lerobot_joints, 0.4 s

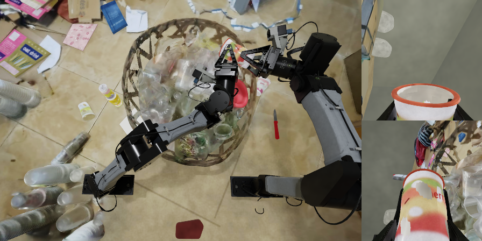R joints -5 93 73 -10 -70 42, 412 -190 488, 39 91 -17, 25 -28 -93, 56. L joints -58 139 106 60 -50 -88, 439 -147 480, 96 -8 28, -24 34 91, 59. Camera 82 2 964, 25 1 -97, 1 -100 -1
{"right_j1.pos": -5.0, "right_j2.pos": 92.5, "right_j3.pos": 73.5, "right_j4.pos": -10.2, "right_j5.pos": -69.6, "right_j6.pos": 42.0, "right_grip.pos": 61, "left_j1.pos": -57.8, "left_j2.pos": 139.2, "left_j3.pos": 105.9, "left_j4.pos": 59.5, "left_j5.pos": -50.1, "left_j6.pos": -87.9, "left_grip.pos": 64}

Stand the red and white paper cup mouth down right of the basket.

{"right_j1.pos": -5.1, "right_j2.pos": 91.6, "right_j3.pos": 72.5, "right_j4.pos": -10.5, "right_j5.pos": -67.5, "right_j6.pos": 43.0, "right_grip.pos": 60, "left_j1.pos": -57.9, "left_j2.pos": 139.9, "left_j3.pos": 106.1, "left_j4.pos": 59.8, "left_j5.pos": -49.9, "left_j6.pos": -87.7, "left_grip.pos": 62}
